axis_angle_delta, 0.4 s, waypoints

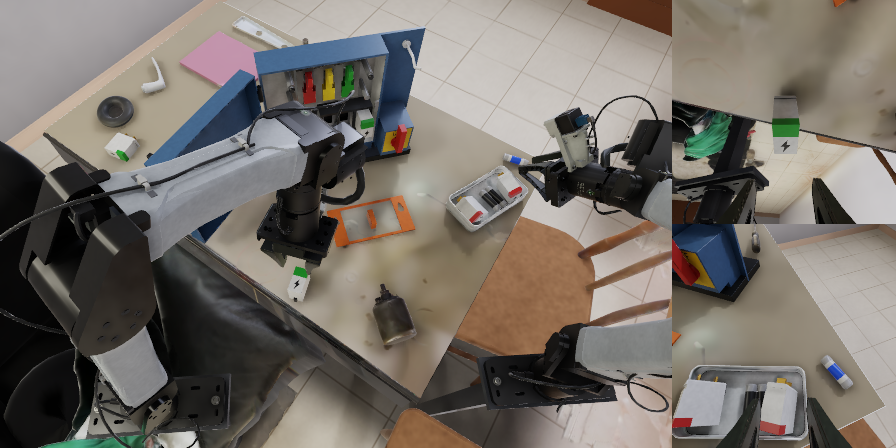R 348 -340 105, 70 42 -58, 51 -86 0, 35. L 181 87 107, -24 8 -97, -34 -94 0, 42. Camera -60 53 693, 46 -5 -88, -6 -100 2

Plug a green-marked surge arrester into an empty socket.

right position: 0.0 0.0 0.0; rotation: 0.39 0.78 0.49 0.3; gripper: 3.4
left position: -0.4 -0.2 -3.0; rotation: 0.48 -0.23 -0.85 0.3; gripper: 4.2
